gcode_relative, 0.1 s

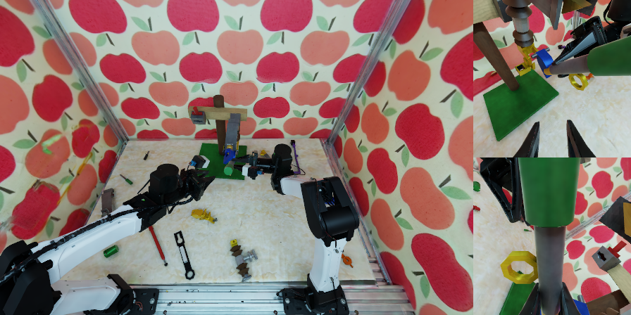R 407 -43 214, 10 99 1, 60 -7 79, 20. L 343 45 220, 69 -62 -37, -70 -71 -10, 29. Camera -59 -56 798, 65 0 -76, 0 -100 0

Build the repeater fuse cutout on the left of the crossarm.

T1 G91 G1 X0.6 Y0.0 Z-0.2 A0.1 B0.1 C0.1 S0.0
T2 G91 G1 X0.0 Y0.0 Z0.0 A0.0 B0.0 C0.0 S28.5
